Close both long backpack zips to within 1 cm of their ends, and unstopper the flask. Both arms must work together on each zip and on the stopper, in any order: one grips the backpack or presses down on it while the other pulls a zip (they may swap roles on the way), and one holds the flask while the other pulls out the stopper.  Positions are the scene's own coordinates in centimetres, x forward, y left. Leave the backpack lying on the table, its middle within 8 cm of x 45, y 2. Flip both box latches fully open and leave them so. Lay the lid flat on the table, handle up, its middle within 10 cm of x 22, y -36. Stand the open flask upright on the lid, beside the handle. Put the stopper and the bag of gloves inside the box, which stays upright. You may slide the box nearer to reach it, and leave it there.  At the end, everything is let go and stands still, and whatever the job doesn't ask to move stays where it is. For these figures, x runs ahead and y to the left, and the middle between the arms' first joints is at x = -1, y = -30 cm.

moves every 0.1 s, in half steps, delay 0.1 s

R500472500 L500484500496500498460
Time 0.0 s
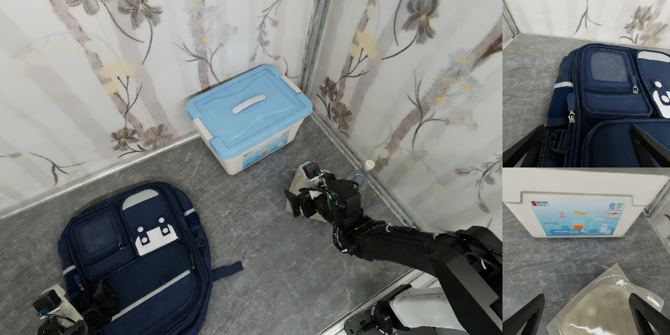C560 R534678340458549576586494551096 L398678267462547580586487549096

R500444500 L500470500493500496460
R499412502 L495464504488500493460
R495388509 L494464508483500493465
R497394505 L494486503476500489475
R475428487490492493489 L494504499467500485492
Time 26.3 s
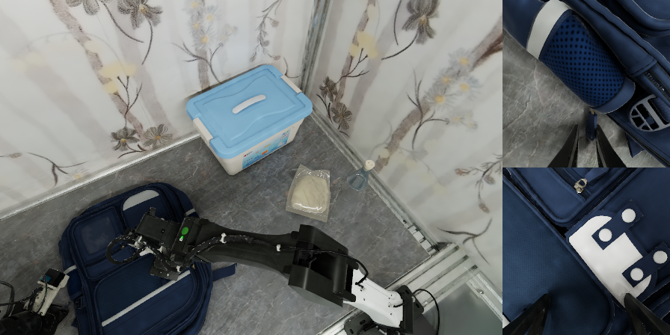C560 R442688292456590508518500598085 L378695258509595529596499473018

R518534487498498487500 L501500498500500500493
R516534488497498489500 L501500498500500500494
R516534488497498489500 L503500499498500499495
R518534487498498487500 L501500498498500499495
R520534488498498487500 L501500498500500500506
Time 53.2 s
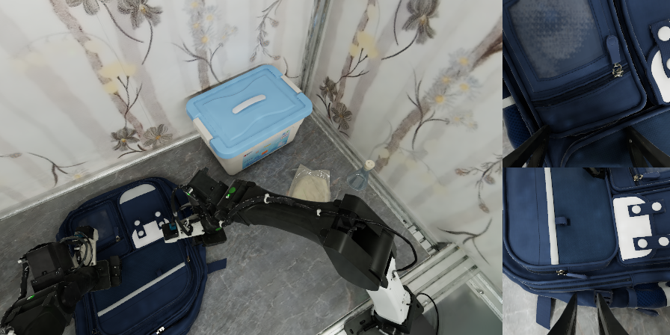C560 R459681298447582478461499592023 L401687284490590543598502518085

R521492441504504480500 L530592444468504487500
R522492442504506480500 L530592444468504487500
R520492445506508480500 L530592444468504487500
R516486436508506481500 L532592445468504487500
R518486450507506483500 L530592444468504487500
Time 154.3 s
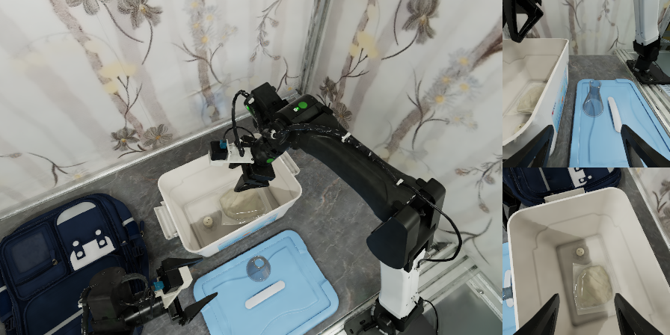C560 R488643325440578484476501597063 L474658273585528544547496412078

R509484471493502510500
R506510480492502502500
R502512488495502502500
R500502491
R500496491497502505500
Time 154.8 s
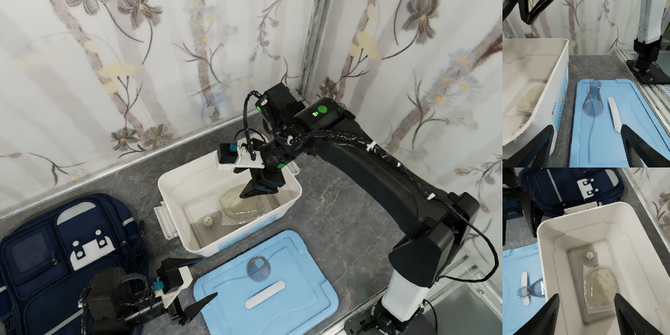C560 R491639319437576483476502597063 L474658273585528544547496412078

R501494489497502505500
R499496490
R497500494
R494502499
R493504501
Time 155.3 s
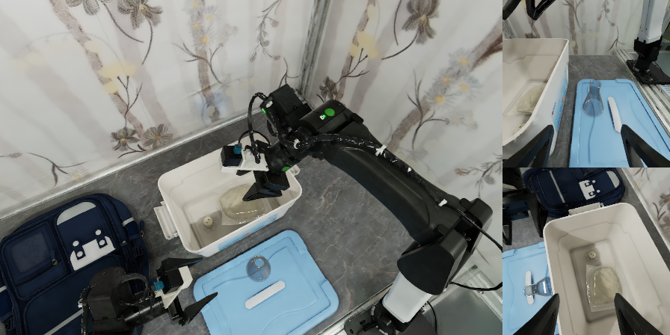C560 R493637317437575483477502597063 L474658273585528544547496412078

R492504502
R492504502
R492504502
R493504501
R495502502
R497502501
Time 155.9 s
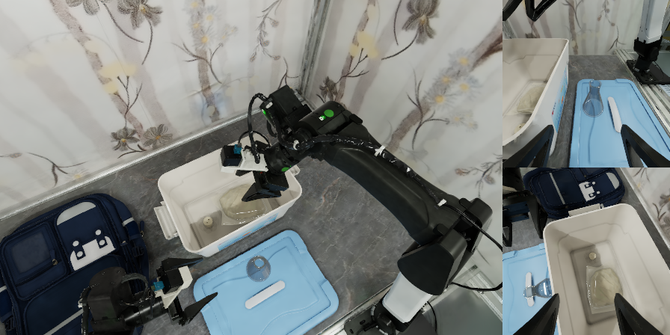C560 R492637317436574483477503597063 L474658273585528544547496412078

R497500501
hold
hold
hold
hold
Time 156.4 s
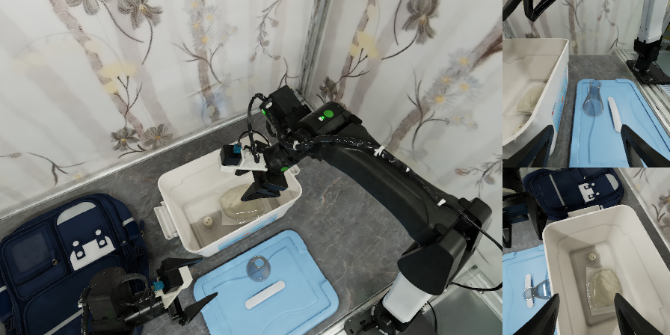C560 R492637317435574483477503597063 L474658273585528544547496412078

hold
hold
hold
hold
hold
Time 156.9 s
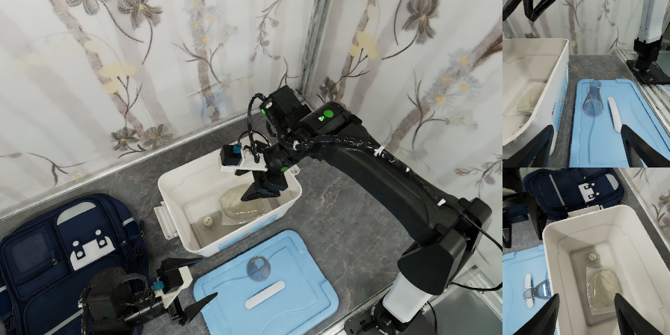C560 R492637317435574483477503597063 L474658273585528544547496412078

hold
hold
hold
hold
hold
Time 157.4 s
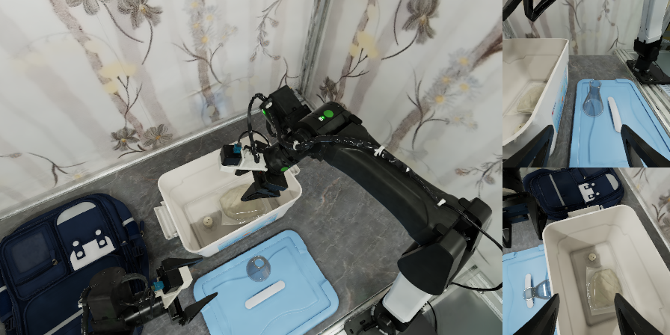C560 R492637317435574483477503597063 L474658273585528544547496412078

done
